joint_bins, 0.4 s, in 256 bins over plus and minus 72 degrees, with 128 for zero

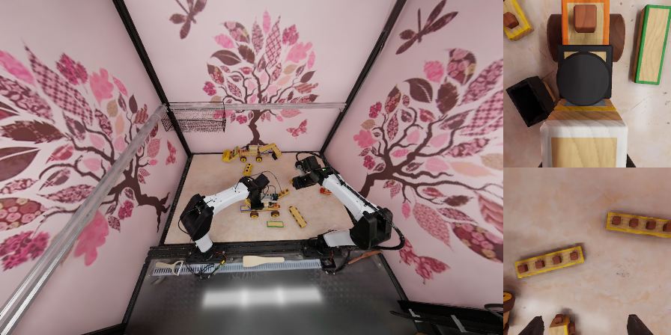R joints 16 80 69 -55 1 1, 312 -221 171, 40 10 -91, 25 -97 0, 62. L joints -49 96 74 -53 10 40, 213 13 106, 3 -30 -95, -100 0 -3, 31. Camera -140 80 871, 64 -3 -77, -4 -100 0

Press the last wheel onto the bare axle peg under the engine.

129 128 127 126 127 128 217 128 128 128 128 128 128 176
